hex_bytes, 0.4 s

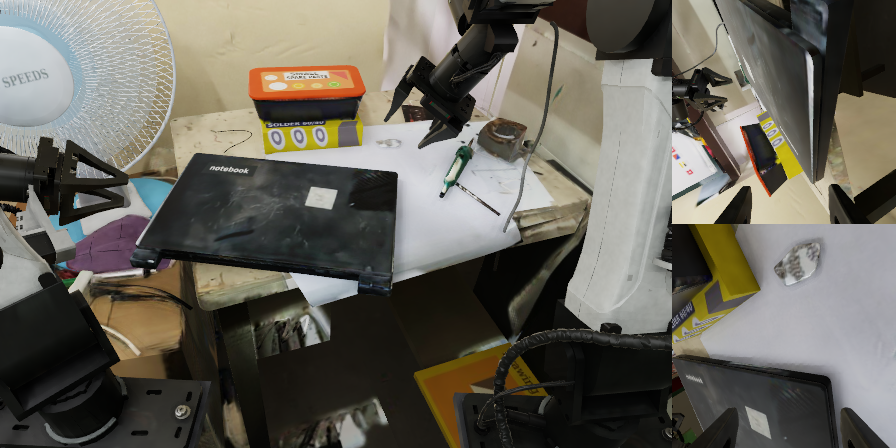R 118 350 612, -47 86 20, 81 51 -29, 63. L -282 376 478, 88 37 30, -43 88 19, 47. Camera 439, 2 67 74, 100 -3 0

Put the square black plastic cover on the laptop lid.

A9A85586A5A99CB7764197FB7FE80580380880D7F1
